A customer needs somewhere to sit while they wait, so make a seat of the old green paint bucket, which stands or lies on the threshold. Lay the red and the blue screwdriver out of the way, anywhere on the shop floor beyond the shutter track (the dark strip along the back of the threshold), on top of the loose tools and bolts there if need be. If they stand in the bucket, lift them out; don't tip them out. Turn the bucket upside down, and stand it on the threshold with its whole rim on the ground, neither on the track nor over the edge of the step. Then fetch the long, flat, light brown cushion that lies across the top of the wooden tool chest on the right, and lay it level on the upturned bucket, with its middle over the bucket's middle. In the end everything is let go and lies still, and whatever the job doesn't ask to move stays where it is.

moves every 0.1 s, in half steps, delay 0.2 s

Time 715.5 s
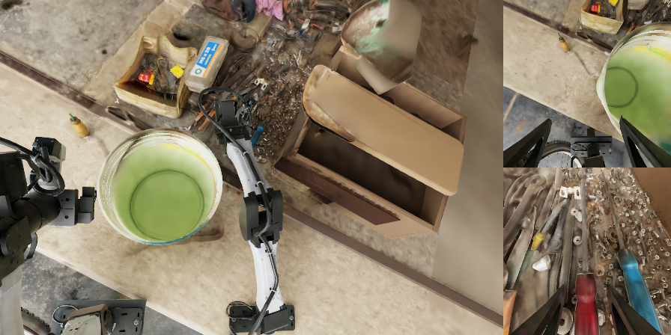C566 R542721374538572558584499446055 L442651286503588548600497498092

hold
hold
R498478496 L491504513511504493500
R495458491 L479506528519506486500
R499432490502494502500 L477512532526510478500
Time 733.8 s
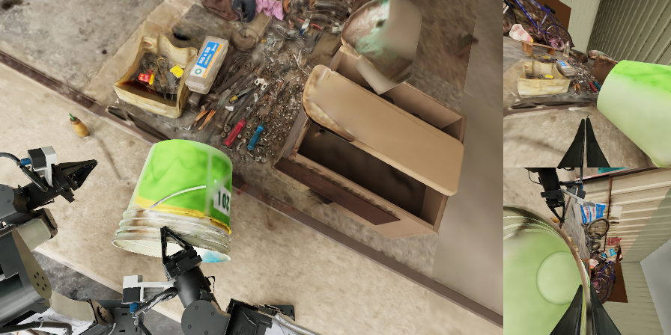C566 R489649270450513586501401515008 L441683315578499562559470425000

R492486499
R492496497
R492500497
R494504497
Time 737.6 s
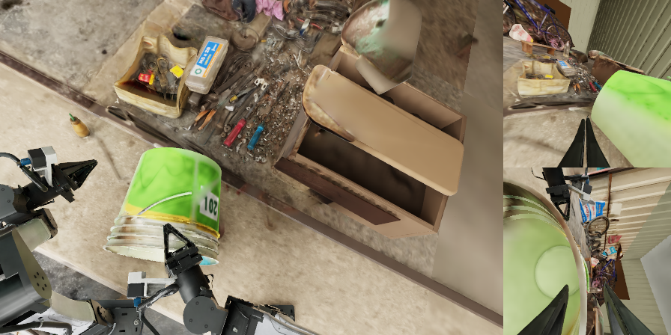C566 R489658271451511587505401515046 L441683315578499562559470425000

R504506480
R508512461
R513508447502498500500
R517496445
R519488450501502506500
R519486452501504506500
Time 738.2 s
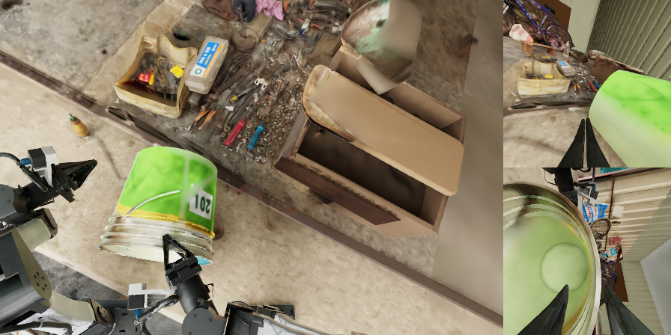C566 R490661265450512586502401515046 L441683315578499562559470425000

R520480454499504510500
R524476456497504512500
R533456469488500525500
R538434481478496538500
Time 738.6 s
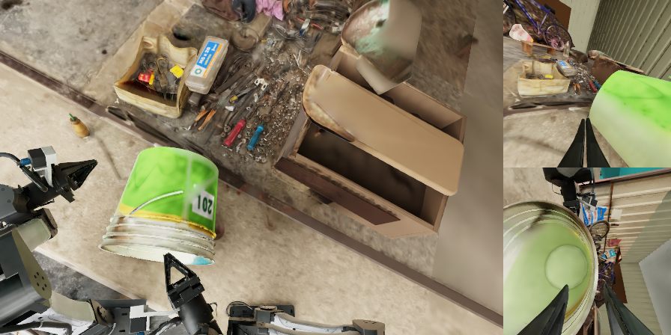C566 R492661256448512585501401514046 L441683315578499562559470425000

R543412494467494555500
R540398498460490567500
R534414503458488564500
R529432509458486560500
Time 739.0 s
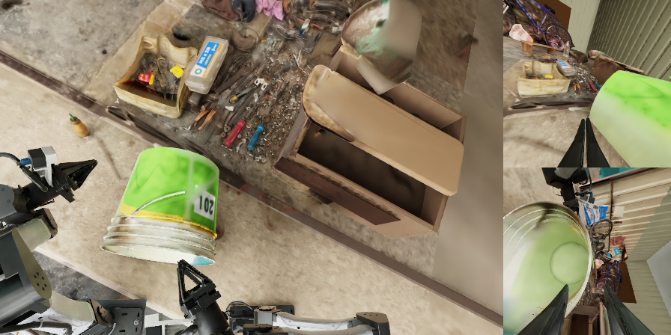C566 R499657253447515583509403524046 L441683315578499562559470425000

R521450508461486553500
R514460505466484547500
R508462503470482543500
R508464503472482540500
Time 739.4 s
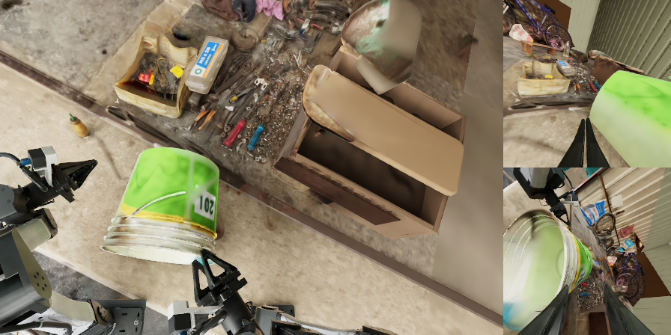C566 R508650258444518581532414541046 L441683315578499562559470425000

R506466501474482538500
R502466500477482536500
R502466498479482534500 L511514491507498507500
R502468498479482532500 L522528484513496513500
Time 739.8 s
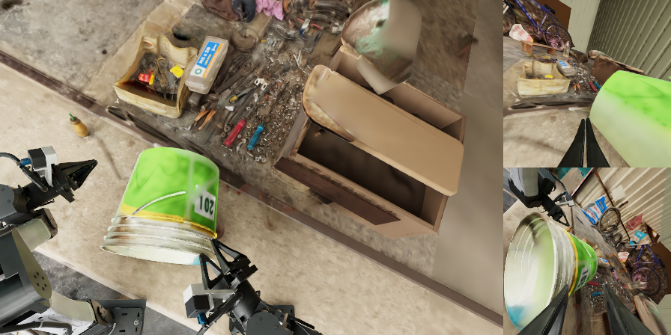C566 R512651262442521578543426552046 L441683315578499562559470425000

R500468496481482532493 L535544473522496520500
R498468496483482533493 L543544470533494529500
R500472496483482533492 L536536475531494529500
R500476498483484533495 L526534484524492522500
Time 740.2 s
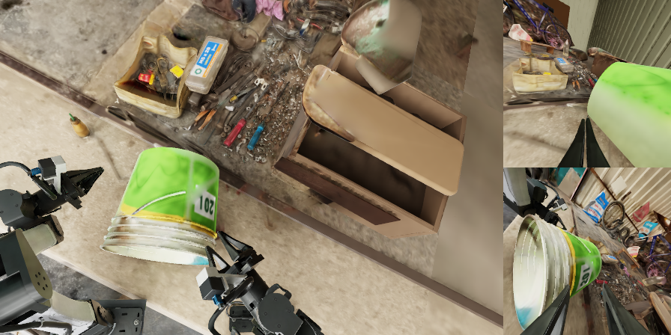C566 R514652266440524576550437560043 L444688311578500562560473425000

R498482498483484533493 L511516495518492518500
R498490498481482530495 L504508500511494511500
R500502502479482528493 L500504504505496507500
R500510504478482526495 L502500502506498505500
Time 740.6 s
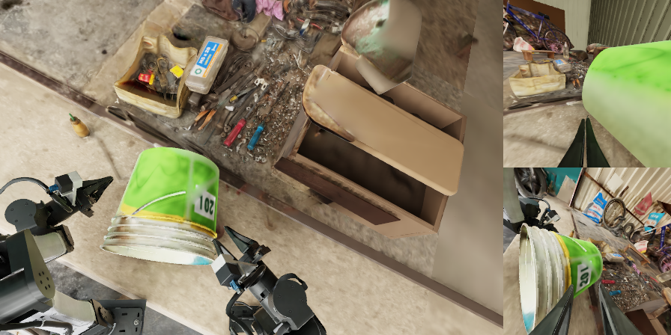C566 R518651269436523574558452565032 L450694307577501564564490424000

R497518508475480528493
R499520510473480528495
R503524510471480529493
R503524510471480529495
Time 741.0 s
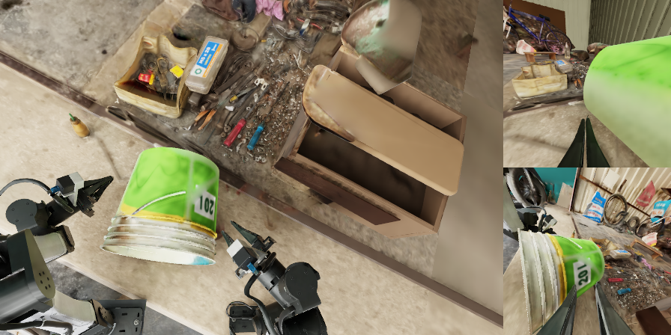C566 R522654274433523571563466570023 L450694308576501565565493424000

R507528515471480531493
R508530517469478533495
R514542523462478539494
R514548525460476542500
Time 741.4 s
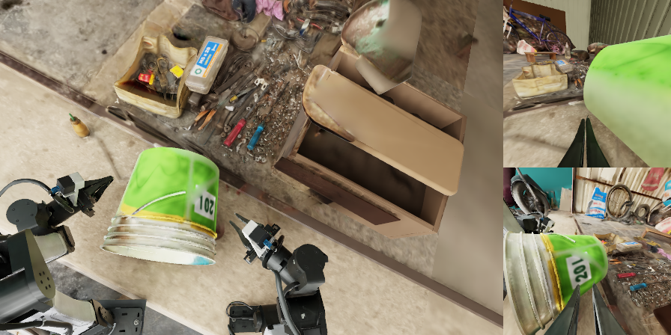C566 R527660280429524566565486574014 L450694308576501565565493424000

R514560527456476546500
R512566527453474548500
R508570523454476546491
R504570520454476544492
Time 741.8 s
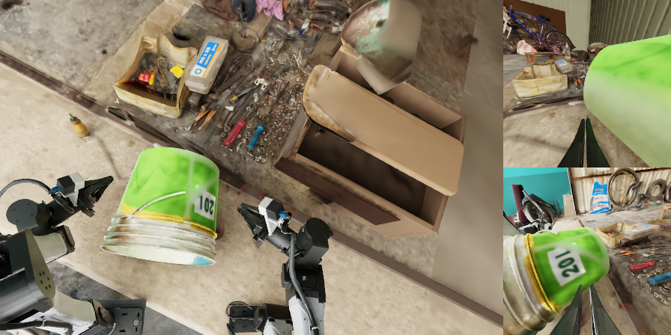C566 R532669288423523560563510577009 L450694308576501565565494424000

R499566516458478540500
R496564518460480539500
R497554512465482535500
R497548508467484531500
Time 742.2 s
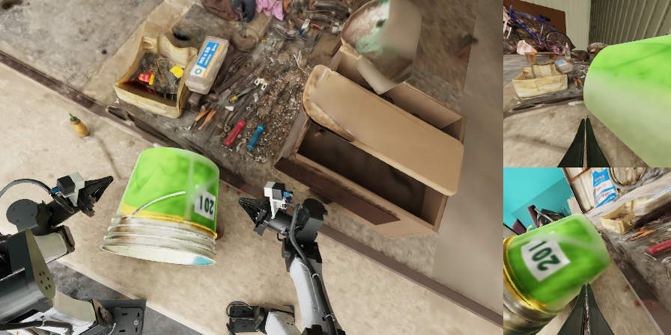C566 R534686296414520547551545574000 L450694308576501565565494424000

R498520502480488522500
R498496498491490515500
R498482496501492510500
R500480498505492507500
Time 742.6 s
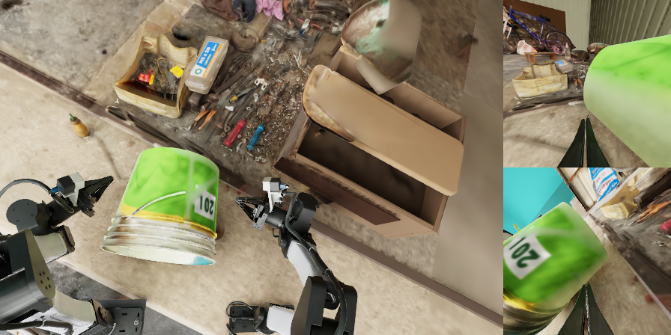C566 R534696298410517540541563566000 L450694308576501565565494424000

R500484498503494506500
R500486500503494506500
R500486502504496504500
R500490502
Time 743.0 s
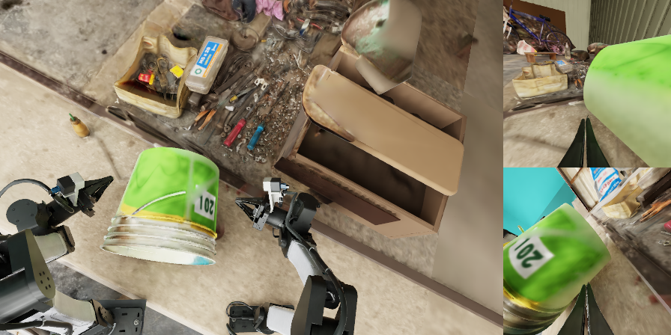C566 R534695298409515539539564566000 L450694308576501565565494424000

R502492502
R502492504
R502494504
R502496504
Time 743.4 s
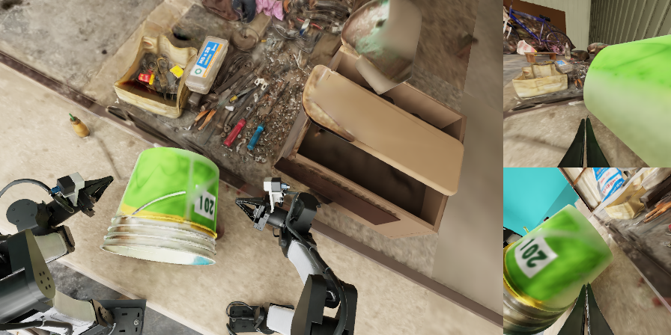C566 R534694297408513537536565567000 L450694308576501565565494424000

hold
hold
hold
hold
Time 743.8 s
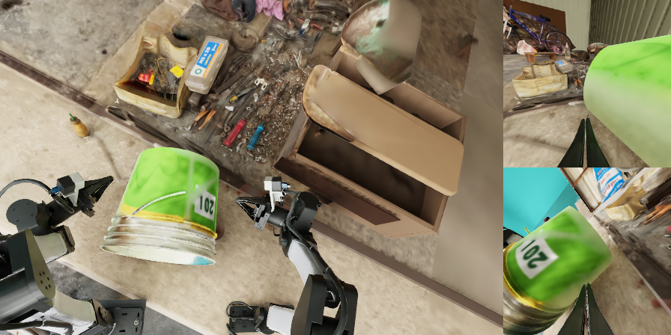C566 R534694298408512537536564567000 L450694308576501565565494424000

R482500504500496496500 L512500497500498502500
R459502506498492496500 L529502493502498502500
R445504509499492494500 L541498492504496504500
R437508508497494494500 L541490496507496507500
R443512511492500495500 L534486499509494507500
R449514509490502497500 L530486501509494507500
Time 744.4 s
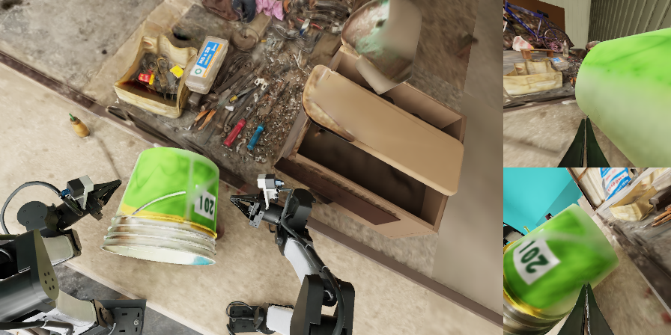C566 R528692298407513533534562571000 L456696306577502564564491424000

R461518504488504499500 L530488499508496505500
R470520499486504499500 L532486497508498505500
R474520494488500499500 L537486491506506503500
R473518487490496501500 L548488480506516503500
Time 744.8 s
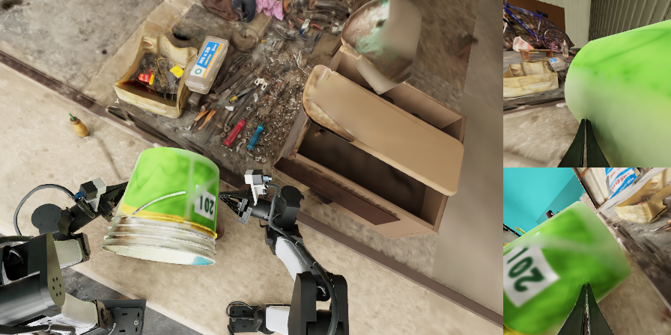C566 R521691300406514532533560573000 L461696305575503566566492425000

R470516479492492501500 L555488469506528503500
R468516473492488501500 L560488455506540501500
R467514467492484501500 L563488446504548500500
R465512461494482501500 L566490440504554500500
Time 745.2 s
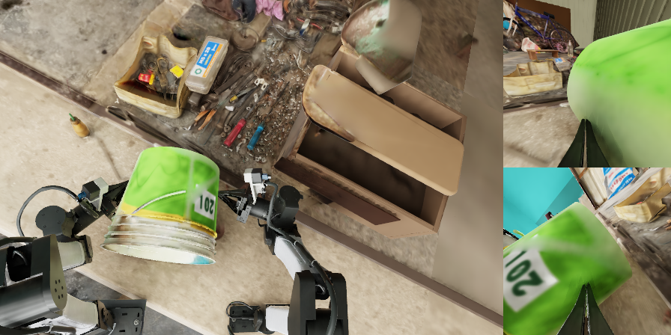C566 R520691301406513532534562571000 L461696306572503570570493429000

R466510459494480503500 L566490436504558500500
R466510457496478504500 L567490432504560500500
R464482456506476503500 L564464436517562508500
R462452456518474504500 L564438438529564513500
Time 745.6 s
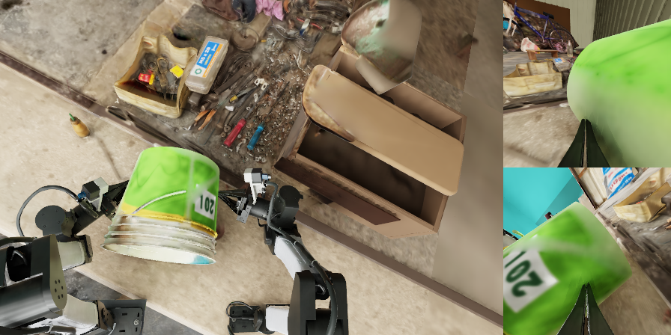C566 R520691301406514533534562571000 L461696306572503569569493428000

R459432466532474503500 L565420448544564520500
R460416476544472504500 L564406462556562527500
R458408496548472502500 L564402476562560530500
R457402512550470501500 L568400486563556532500
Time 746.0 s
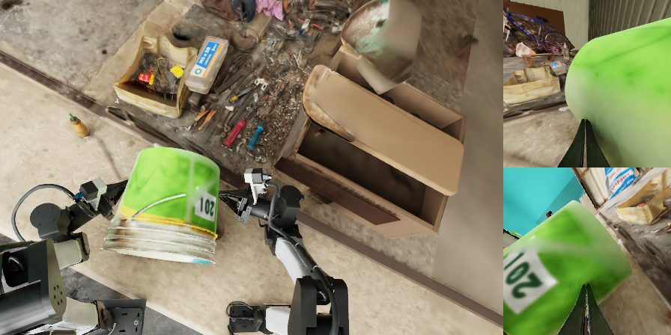C566 R520688300406513532533559574000 L461692306576501565565501424000

R457398528550470501500 L570406498557552531500
R457406534546470500500 L574412505552548529500
R456424540538470502500 L578410507552544529500
R452434542532470501500 L583412512546542526500
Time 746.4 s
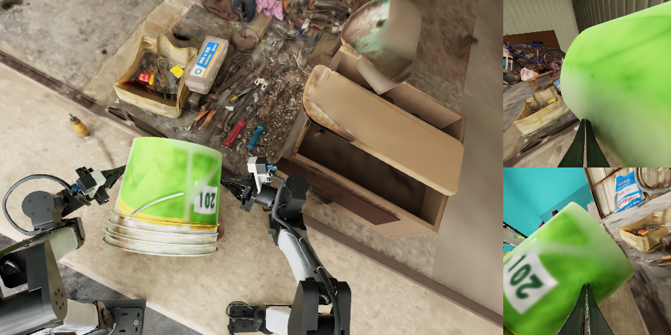C566 R520675308405507531531540586000 L461680313580496560559525423000

R449446529526468500500 L582422504538540522500
R444450515524468500500 L583424494536538521500
R447472463516470501500 L579450451523538516500
R451494417510472503500 L571468410515538513500
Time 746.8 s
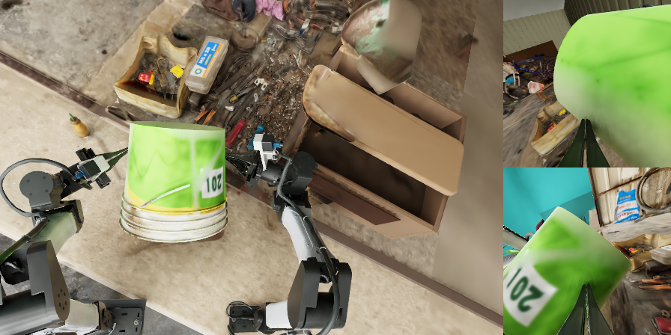C566 R521668320405504530530529591000 L462672321581494559556539427000

R453502405506472503500 L571468400515540511500
R452508387496474502500 L567478388507540511500
R447510383492472501500 L560488389497536508500
R447514381490472501500 L557494387495536506500
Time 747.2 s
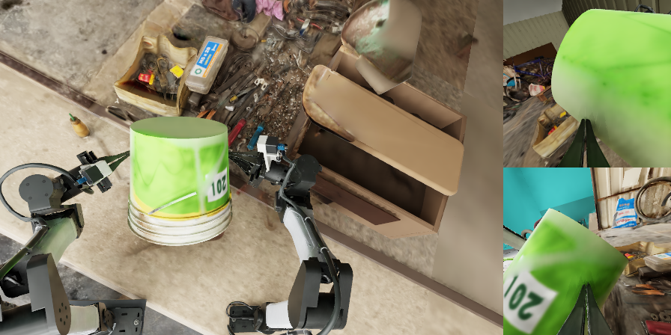C566 R523665320405501532531520593000 L464670317581495558554542428000

R447518403490472501500 L559496409501538506500
R450522411490472503500 L560498419497538506500
R452524413490472503500 L560500419494538503500
R454526413486472503500 L558502417498538504500
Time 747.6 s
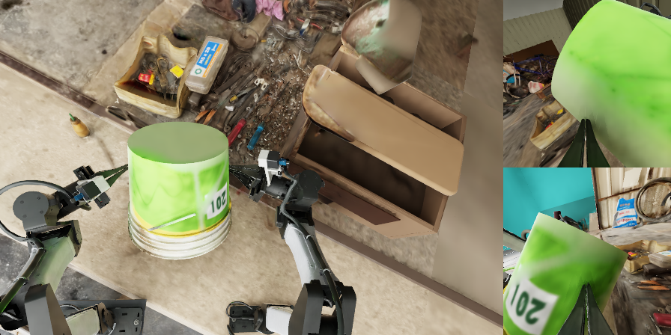C566 R524664311405502533532521592000 L464669308580496559556540427000

R453526417486472501500 L557502423498538504500
R453526421486472501500 L555504427496538502500
R455526426488472501500 L557504429498538502500
R455526426490472501500 L555506431496538502500
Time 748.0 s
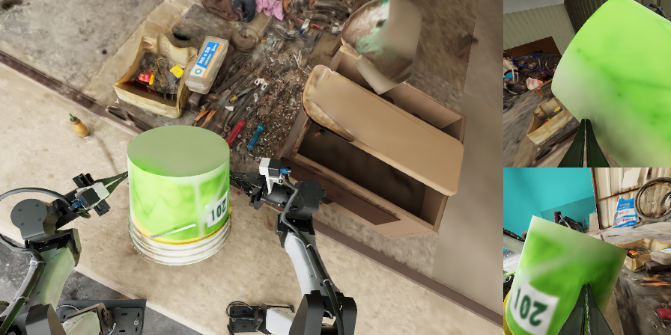C566 R524665307406501534533521592000 L465669304580498560557536426000

R455526426490472501500 L555506429494538501500
R454526428490472501500 L555504431494538501500
R456526436492470501500 L554504439498538502500
R455524440492470503500 L553504445500540504500
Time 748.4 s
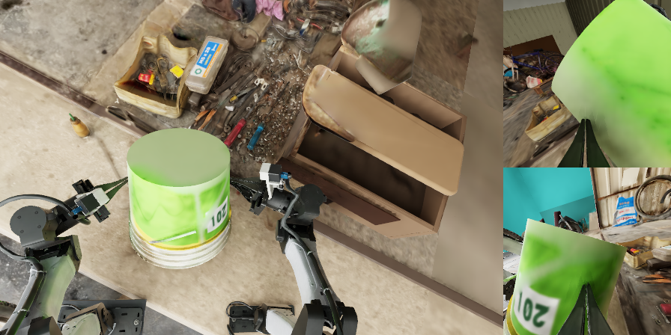C566 R525665303406502534534523591000 L465669300579498561558534426000

R455524444492472503500 L553504447500540504500
R457524446490472503500 L553502449500540504500
R457524448488472501500 L555502451502540502500
R457524448488472501500 L555502451502540502500
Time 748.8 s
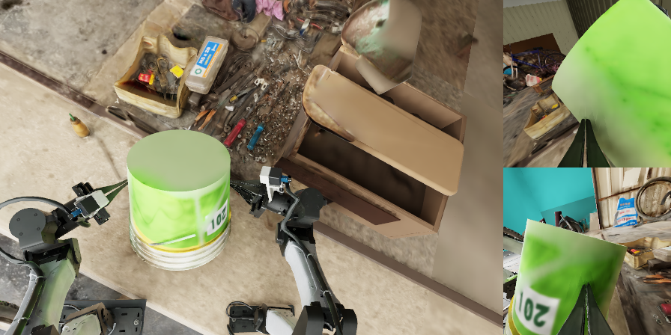C566 R525666302406501534533522592000 L465669299579499562559532426000

R456520450492472501500 L553502451500540502500
R454520452492472501500 L553502453498538502500
R454522452492472501500 L553502453500538502500
R454522452492472501500 L553502453500538502500
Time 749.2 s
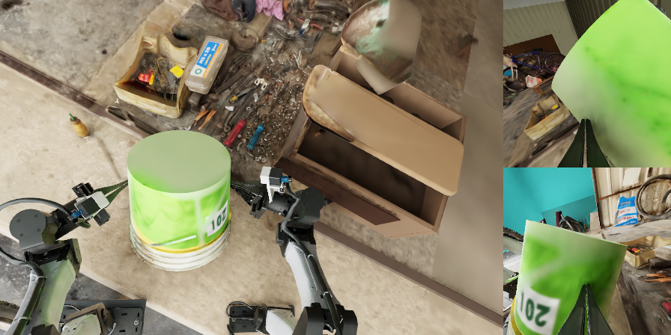C566 R525666301406502533533523592000 L466669299579499561558534426000

R454522452492472501500 L553504453498538502500
R454522452492472501500 L553504453498538502500
R459524440490474501500 L552506441494536499500
R464526428488476503500 L549508428488534497500
R470530411486478503500 L546514412485532493500
R477534403486478503500 L543518404483530490500
